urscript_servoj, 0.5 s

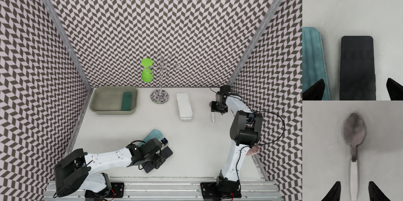R joints -11 123 98 -47 0 0, 480 -396 58, 31 -7 -95, -19 -98 1, 43. L joints -61 78 40 -18 -4 -6, 170 21 65, 33 -46 -83, -81 -59 1, 92. Camera -117 57 897, 63 0 -77, 0 -100 0
servoj([-0.1843, 2.1482, 1.7156, -0.8156, 0.0058, 0.0024]) # right
rq_move(137) # right
servoj([-1.0732, 1.3701, 0.6995, -0.3094, -0.0785, -0.1126]) # left
rq_move(2) # left

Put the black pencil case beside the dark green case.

rq_move(139) # right
servoj([-1.0945, 1.3786, 0.6636, -0.2780, -0.0829, -0.1165]) # left
rq_move(1) # left
